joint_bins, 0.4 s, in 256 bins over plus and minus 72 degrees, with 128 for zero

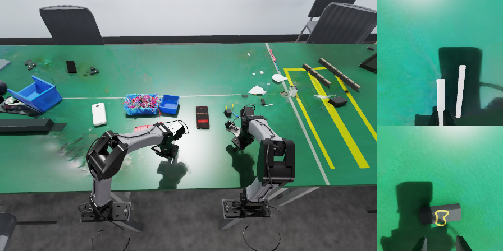R joints -2 93 58 -50 1 -40, 291 -320 52, 8 -1 -100, 61 -79 6, 32. L joints -47 114 79 -53 1 -27, 251 42 27, 1 -2 -100, -34 -94 1, 6. Camera -164 -46 989, 52 -2 -85, -3 -100 0

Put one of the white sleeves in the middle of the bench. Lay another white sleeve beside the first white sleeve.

128 128 128 128 128 128 91 128 129 129 128 128 128 8
